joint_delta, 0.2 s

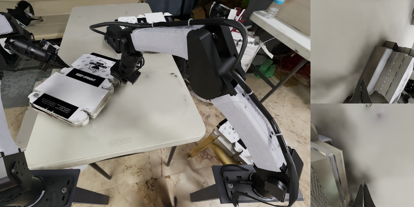R joints 45 147 129 -53 -7 72, 386 113 18, 14 32 -94, -40 -85 -35, 0. L joints 21 151 132 -77 43 9, 491 380 26, 18 -65 -74, 18 -72 67, 0. Camera -44 -9 460, 59 -3 -81, -3 -100 2

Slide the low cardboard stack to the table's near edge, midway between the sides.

R506508518523497502500 L492502484498509498500
